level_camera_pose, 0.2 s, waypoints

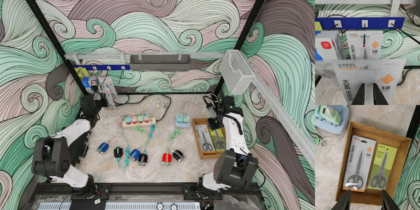R 326 699 421, 4 95 31, 95 -13 28, 46. L -361 629 613, 2 19 98, 100 0 -3, 12. Camera 883, -1 77 64, 100 1 0
R581675355504595531595487528046 L410657403502519598600500497012

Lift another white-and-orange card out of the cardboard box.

R586677353501598520598495517046 L409655404502516599600501498007
